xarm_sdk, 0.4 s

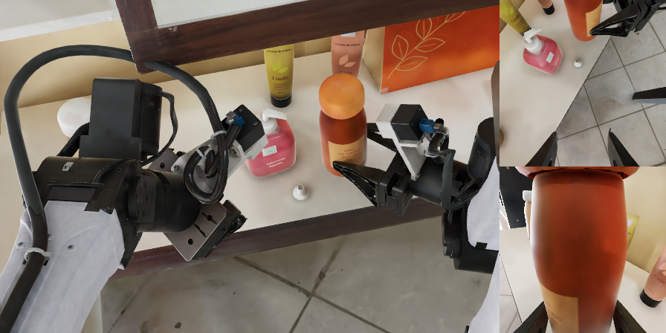R 337 -155 86, 70 71 -8, 71 -70 10, 56. L 257 25 154, 31 -50 -81, -89 -45 -6, 46. Camera -114 33 759, 56 -7 -82, -22 -97 -7
right.set_servo_cartesian([337.5, -155.0, 85.6, 128.8, -82.7, 96.5])
right.set_gripper_position(522)
left.set_servo_cartesian([256.9, 24.7, 153.8, -175.6, -36.1, -65.7])
left.set_gripper_position(427)

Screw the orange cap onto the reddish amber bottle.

right.set_servo_cartesian([368.8, -225.7, 70.6, 173.3, -84.3, 40.0])
right.set_gripper_position(157)
left.set_servo_cartesian([262.5, 0.8, 110.8, -178.4, -34.1, -56.2])
